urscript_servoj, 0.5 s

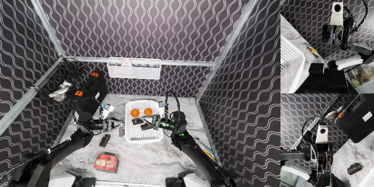R joints 17 65 39 27 -57 47, 269 -76 314, 27 96 1, 66 -18 -73, 10. L joints -19 78 37 46 70 -56, 254 52 283, 2 -100 1, -62 0 78, 41. Camera -74 -43 884, 68 -2 -73, -1 -100 1
servoj([0.2966, 1.1419, 0.6752, 0.4790, -0.9876, 0.8180]) # right
rq_move(228) # right
servoj([-0.3309, 1.3691, 0.6448, 0.7982, 1.2269, -0.9727]) # left
rq_move(142) # left

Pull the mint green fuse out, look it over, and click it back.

servoj([0.1878, 1.1191, 0.6601, 0.3914, -1.0187, 0.8136]) # right
rq_move(255) # right
servoj([-0.3280, 1.3618, 0.6450, 0.7963, 1.2311, -0.9745]) # left
rq_move(255) # left
